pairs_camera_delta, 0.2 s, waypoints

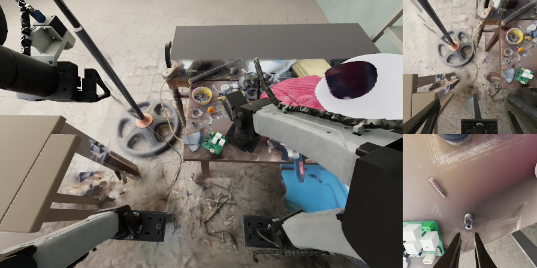R 142 40 564, 11 34 93, 83 48 -27, 21. L -265 -95 341, 5 -4 100, 100 3 -5, 93. Camera 559, -4 -45 -89

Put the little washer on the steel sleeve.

R: position x=+1 y=+6 z=+12 rotation rx=+0.2 ry=+0.1 rz=+0.2 grip=+1 | L: position x=+0 y=+0 z=+0
